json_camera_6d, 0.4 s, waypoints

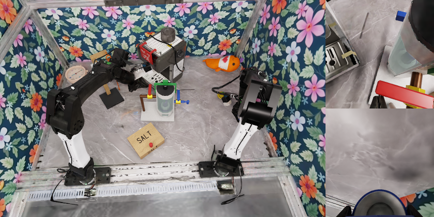R 408 42 919, 18 76 63, 71 -54 45, 60. L -83 -114 889, 69 22 69, 24 82 -51, 0. Camera 875, -1 -53 -85
{"right": {"position": [0.408, 0.042, 0.919], "rotation": [-0.679, -0.363, 0.638, 0.711, -0.542, 0.448], "gripper": 0.060}, "left": {"position": [-0.083, -0.114, 0.889], "rotation": [0.680, -0.522, -0.515, 0.244, 0.823, -0.512], "gripper": 0.000}}

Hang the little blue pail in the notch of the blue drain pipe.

{"right": {"position": [0.362, 0.021, 0.911], "rotation": [-0.821, -0.470, 0.324, 0.566, -0.602, 0.564], "gripper": 0.048}, "left": {"position": [-0.083, -0.113, 0.889], "rotation": [0.675, -0.519, -0.524, 0.236, 0.825, -0.514], "gripper": 0.000}}
